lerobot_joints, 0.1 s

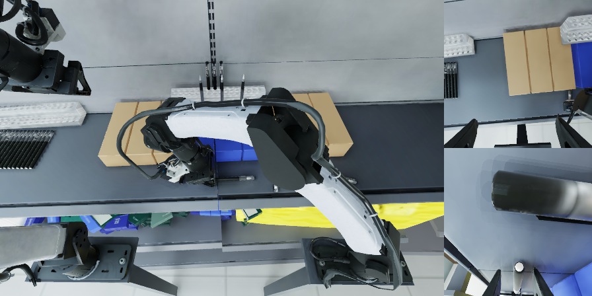R joints 62 143 119 -85 10 -29, 214 31 7, 1 -35 -94, 100 4 -1, 32. L joints 4 72 86 -77 3 7, 271 320 271, 47 -2 -88, -6 -100 -1, 81. Camera -84 0 557, 59 0 -80, 1 -100 0
{"right_j1.pos": 62.2, "right_j2.pos": 142.6, "right_j3.pos": 118.7, "right_j4.pos": -84.9, "right_j5.pos": 10.4, "right_j6.pos": -28.7, "right_grip.pos": 34, "left_j1.pos": 3.7, "left_j2.pos": 71.5, "left_j3.pos": 85.7, "left_j4.pos": -76.8, "left_j5.pos": 3.2, "left_j6.pos": 6.8, "left_grip.pos": 89}

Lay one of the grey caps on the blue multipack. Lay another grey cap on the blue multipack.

{"right_j1.pos": 61.6, "right_j2.pos": 137.2, "right_j3.pos": 117.5, "right_j4.pos": -86.9, "right_j5.pos": 10.3, "right_j6.pos": -24.7, "right_grip.pos": 35, "left_j1.pos": -2.6, "left_j2.pos": 67.6, "left_j3.pos": 77.6, "left_j4.pos": -72.6, "left_j5.pos": -0.9, "left_j6.pos": -0.9, "left_grip.pos": 84}
